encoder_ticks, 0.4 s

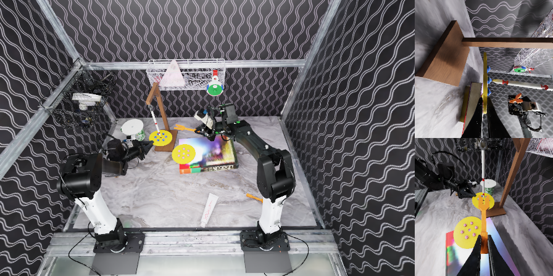R joints 20 108 90 -21 -47 -31, 430 -22 234, 26 87 -43, 96 -29 0, 12. L joints 7 109 43 50 51 -79, 445 229 119, 70 -69 -18, 14 -12 98, 5. Camera -126 -70 867, 63 0 -78, -1 -100 -1
2273,3281,3070,1810,1513,1691,12,2129,3288,2536,2619,2625,1144,5

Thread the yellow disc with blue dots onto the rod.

2273,3281,3070,1810,1513,1691,0,2129,3236,2551,2554,2625,1143,0
